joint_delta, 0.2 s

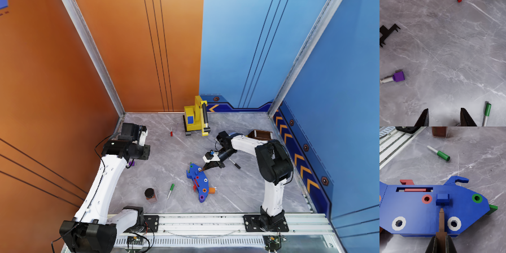R joints 25 115 73 -50 -57 -92, 257 -35 73, -35 75 -56, 90 43 0, 10. L joints -5 67 70 -64 2 3, 267 275 219, 47 -7 -88, -14 -99 0, 34. Camera -128 55 874, 65 0 -76, 0 -100 0

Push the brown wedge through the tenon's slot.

R510493488532519526490 L500500500500500500501
